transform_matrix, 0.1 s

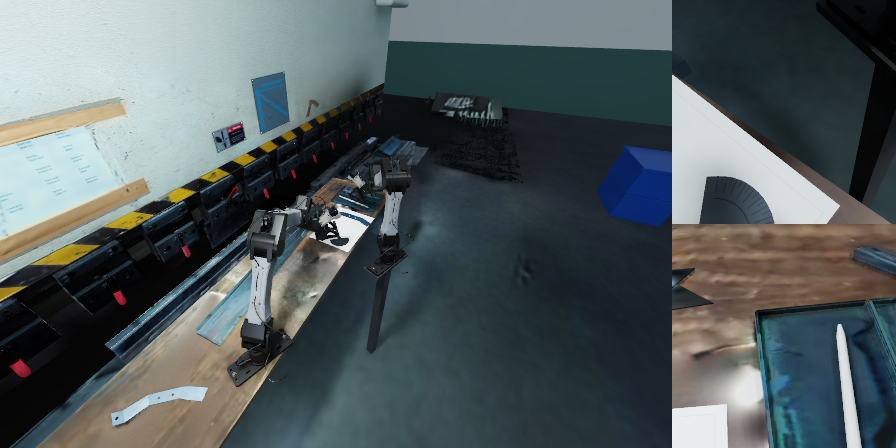R 388 -482 100, 83 10 -56, 19 -98 11, 32. L 201 -186 112, -38 -77 -52, -86 50 -12, 42. Camera -451 401 844, 58 -53 -62, -67 -74 0
right matrix: 0.531 0.192 0.826 0.388 0.198 -0.975 0.099 -0.482 0.824 0.111 -0.556 0.100; gripper: 0.032
left matrix: -0.354 -0.857 -0.375 0.201 -0.403 0.502 -0.765 -0.186 0.844 -0.120 -0.523 0.112; gripper: 0.042

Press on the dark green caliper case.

done
